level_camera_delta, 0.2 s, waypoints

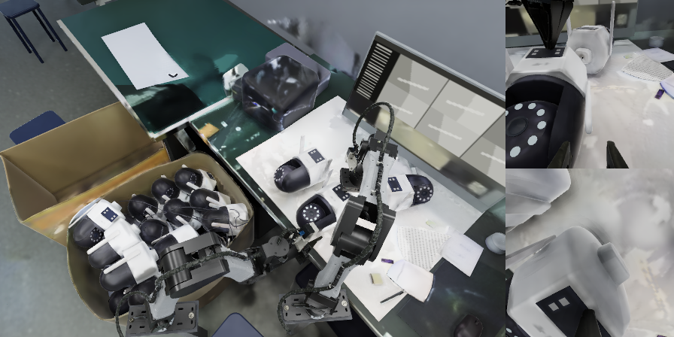R 298 838 469, -12 99 12, 99 12 -4, 0. L 185 869 327, 85 17 50, 51 3 -86, 29. Camera 981, -1 83 55, 100 1 0

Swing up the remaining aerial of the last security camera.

R496513500498500502500 L498498502500498497501
